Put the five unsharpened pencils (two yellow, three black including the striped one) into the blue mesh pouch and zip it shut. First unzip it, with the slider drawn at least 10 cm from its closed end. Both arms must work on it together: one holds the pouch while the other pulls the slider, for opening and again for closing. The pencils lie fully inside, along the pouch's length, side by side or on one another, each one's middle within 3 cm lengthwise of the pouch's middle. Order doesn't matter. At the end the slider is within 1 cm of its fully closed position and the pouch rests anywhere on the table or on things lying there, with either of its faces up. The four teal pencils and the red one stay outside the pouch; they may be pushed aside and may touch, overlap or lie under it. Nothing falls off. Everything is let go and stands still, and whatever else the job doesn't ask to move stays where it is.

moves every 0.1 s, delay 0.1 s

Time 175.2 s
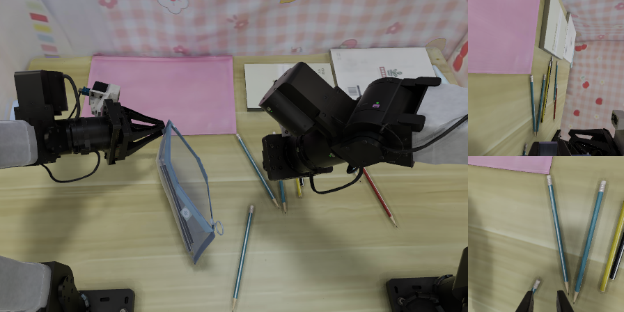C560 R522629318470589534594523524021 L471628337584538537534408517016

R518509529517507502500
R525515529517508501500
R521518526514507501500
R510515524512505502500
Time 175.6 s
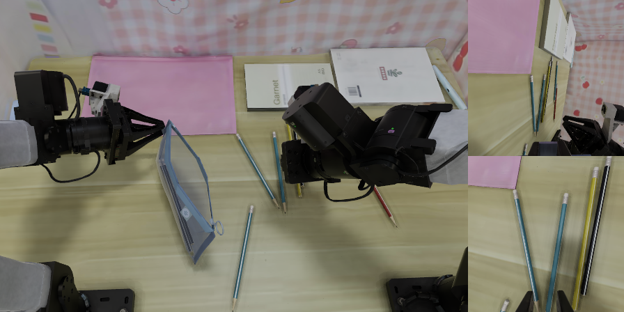C560 R531635323473585546596519520021 L471628337584538537534408517016

R504514521509503502500
R500509517507502502500
R499511513505501501500
R498513510503500500500
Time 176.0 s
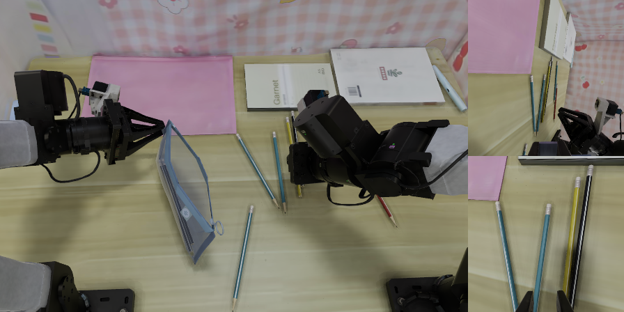C560 R532638326472581552596521520021 L471628337584538537534408517016

R500516508
R500516507
R500515507
R500515506
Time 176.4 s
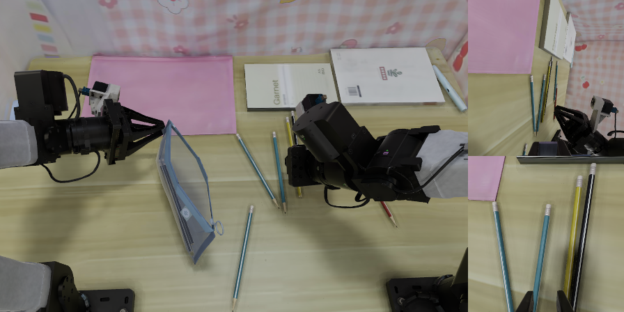C560 R532641327471580552596521520021 L471628337584538537534408517016

R500515506
R501514506
R501510506
R501508505
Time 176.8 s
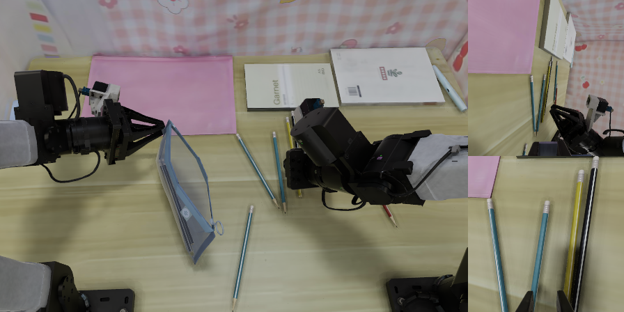C560 R532644327471580553596521520021 L471628337584538537534408517016

R501506505
R502507505
R502508504
R502507504
